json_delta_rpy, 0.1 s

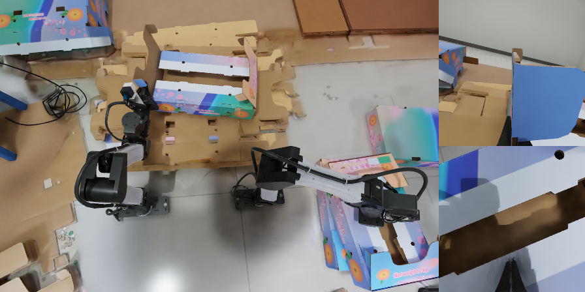R -112 -556 197, -17 -51 -85, -95 31 0, 0. L 406 178 244, 98 -11 15, -14 -96 25, 3. Camera -151 -29 1017, 36 -6 -93, -8 -100 3

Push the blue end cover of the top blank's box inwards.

{"right": {"position": {"x": 1.2, "y": -0.8, "z": -1.0}}, "left": {"grip": 0.00}}
